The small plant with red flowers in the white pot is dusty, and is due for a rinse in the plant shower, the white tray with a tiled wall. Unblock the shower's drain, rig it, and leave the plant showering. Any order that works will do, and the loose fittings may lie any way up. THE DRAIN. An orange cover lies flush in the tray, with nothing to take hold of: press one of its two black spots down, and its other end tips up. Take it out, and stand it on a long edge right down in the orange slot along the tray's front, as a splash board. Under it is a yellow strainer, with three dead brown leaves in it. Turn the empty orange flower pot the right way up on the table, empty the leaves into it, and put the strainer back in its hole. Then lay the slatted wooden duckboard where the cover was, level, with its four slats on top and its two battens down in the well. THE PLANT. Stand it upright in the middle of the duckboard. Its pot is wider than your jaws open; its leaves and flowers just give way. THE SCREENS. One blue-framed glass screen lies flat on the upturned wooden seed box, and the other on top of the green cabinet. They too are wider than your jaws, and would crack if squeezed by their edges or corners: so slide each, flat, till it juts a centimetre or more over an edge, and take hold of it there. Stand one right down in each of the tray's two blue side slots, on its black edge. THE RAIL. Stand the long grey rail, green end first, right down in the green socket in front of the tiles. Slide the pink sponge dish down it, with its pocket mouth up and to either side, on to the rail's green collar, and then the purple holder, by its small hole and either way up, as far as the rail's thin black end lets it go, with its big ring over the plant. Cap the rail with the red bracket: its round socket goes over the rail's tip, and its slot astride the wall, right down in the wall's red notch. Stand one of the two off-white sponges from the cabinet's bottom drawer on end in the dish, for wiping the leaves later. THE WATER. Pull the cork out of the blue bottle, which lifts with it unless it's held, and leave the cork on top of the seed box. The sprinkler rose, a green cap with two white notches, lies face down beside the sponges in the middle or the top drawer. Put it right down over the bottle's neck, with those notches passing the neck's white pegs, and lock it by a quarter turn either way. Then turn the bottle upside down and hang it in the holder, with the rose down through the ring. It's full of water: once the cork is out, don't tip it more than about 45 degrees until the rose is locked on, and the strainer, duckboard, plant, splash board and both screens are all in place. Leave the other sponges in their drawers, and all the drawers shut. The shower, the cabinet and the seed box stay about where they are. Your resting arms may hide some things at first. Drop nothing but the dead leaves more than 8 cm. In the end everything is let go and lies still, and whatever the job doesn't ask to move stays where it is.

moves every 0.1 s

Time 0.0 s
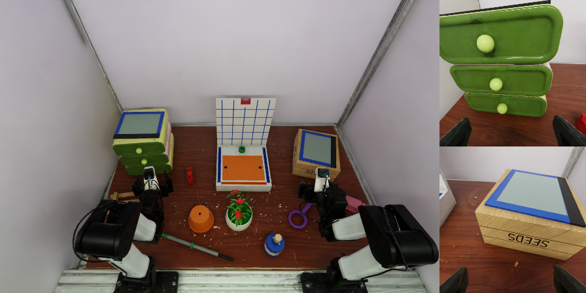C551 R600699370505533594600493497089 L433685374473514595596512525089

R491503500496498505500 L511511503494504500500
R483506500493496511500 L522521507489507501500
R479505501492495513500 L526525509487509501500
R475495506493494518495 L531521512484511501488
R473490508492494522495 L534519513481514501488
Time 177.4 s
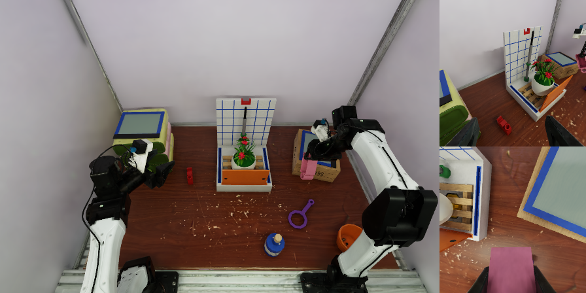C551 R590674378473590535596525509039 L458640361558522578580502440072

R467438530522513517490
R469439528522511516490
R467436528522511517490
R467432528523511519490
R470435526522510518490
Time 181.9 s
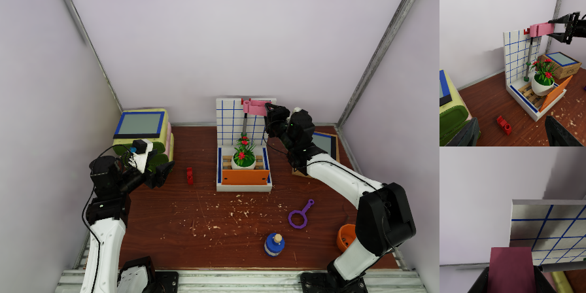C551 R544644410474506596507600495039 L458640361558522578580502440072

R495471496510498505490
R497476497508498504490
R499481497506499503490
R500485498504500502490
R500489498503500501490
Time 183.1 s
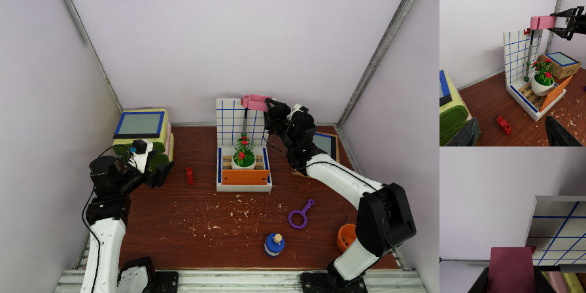C551 R543638410474497596503600503039 L458640361558522578580502440072

R500497499
hold
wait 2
R502502502499499501490
R504503504
R505505505498499501490
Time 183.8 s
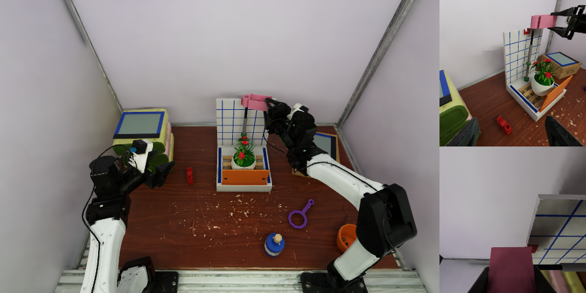C551 R542637409473497596502600504039 L458640361558522578580502440072

R504506505
R504509505
R504511505
R503514505
R503516505
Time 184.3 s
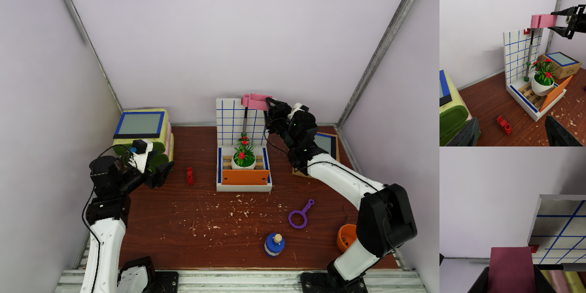C551 R542637410472496596502600504039 L458640361558522578580502440072

R503519504
R503522504
R503528505
R503534505497500501490
R503537505497500500490
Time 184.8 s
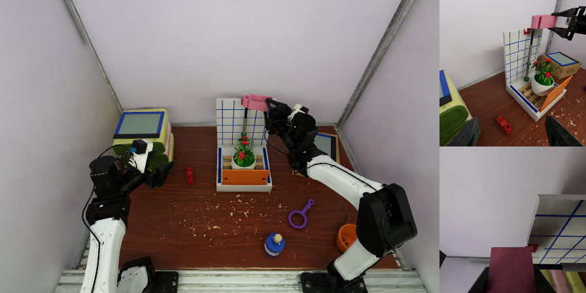C551 R543638409472494596501600506039 L458640361558522578580502440072

R502539506496500500490
R502537507496501500490
R501536507495501500490
R502537507494501499490
R502539507494501499490
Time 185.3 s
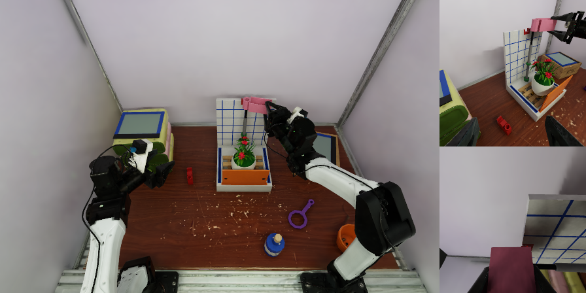C551 R543640409472493596500600508039 L458640361558522578580502440072

R501542507493500498490
R501544507492500498490
R501545507491501498490
R502544507491501497490
R502544507490501497490
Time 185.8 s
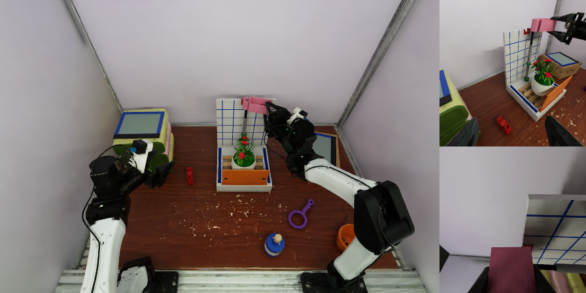C551 R543640409472491595499600510039 L458640361558522578580502440072

R501544507490500497490
R501544507490501497490
R501544507490501497490
R502543506490501497490
R501541505489500496490
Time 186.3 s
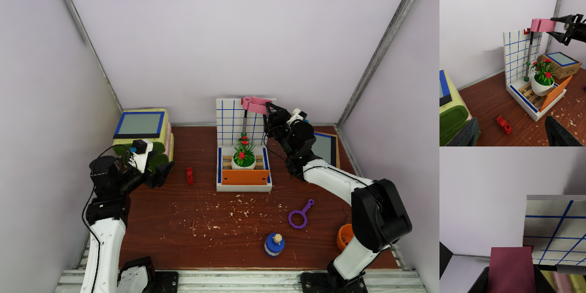C551 R543641410472488595496599512039 L458640361558522578580502440072

R501540505489500495490
R500537504488500494490
R499537503488500494490
R498537503488500493490
R498536503488500493490
R499531503487500493490
R499526504486500493490
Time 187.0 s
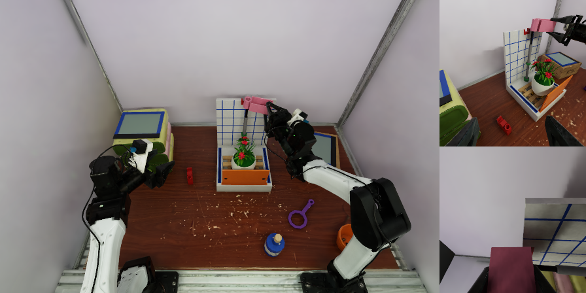C551 R543641410473487595496599512039 L458640361558522578580502440072

R499519504486500494490
R500512504486500494490
R501505503488501495490
R501491501492501497490
R502450500505501502490
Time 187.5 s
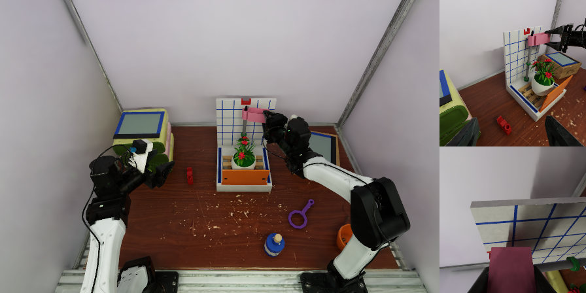C551 R544654411472510596504599490039 L458640361558522578580502440072

R501430500511501504490
R502436499512501505490
R502443498512500505490
R502446497512500505490
R502446496512500505490
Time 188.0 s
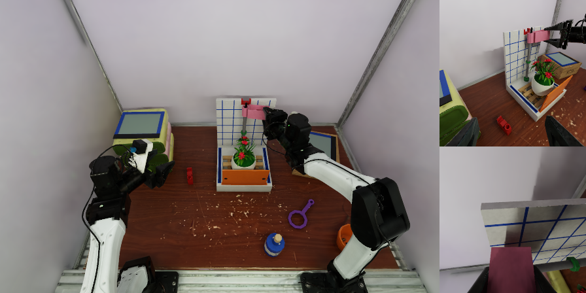C551 R543652412473512595505599489039 L458640361558522578580502440072

R503446497512500505490
R503446497513500505490
R503446497513501505490
R503449496512501505490
R502453495512500505490
